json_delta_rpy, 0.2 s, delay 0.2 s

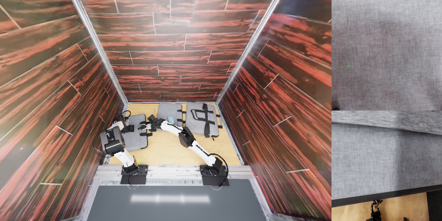R 367 234 24, 23 53 -81, 92 14 36, 31. L 331 436 44, 30 5 -95, 13 -99 -1, 89. Camera -118 52 907, 63 1 -78, 1 -100 -1

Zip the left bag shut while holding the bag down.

{"right": {"grip": 0.31}, "left": {"position": {"x": 0.6, "y": 0.3, "z": -0.4}, "rotation": {"roll": 0.0, "pitch": -0.1, "yaw": 0.0}, "grip": 0.95}}
